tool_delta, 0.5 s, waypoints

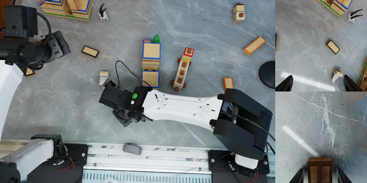R -30 778 186, -15 97 17, 74 0 67, 49. L -252 612 339, 3 86 50, 92 -22 33, 81. Camera 792, 1 95 32, 100 -1 0

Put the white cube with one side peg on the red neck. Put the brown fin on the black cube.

R503501409500503501501 L500500500500500500501
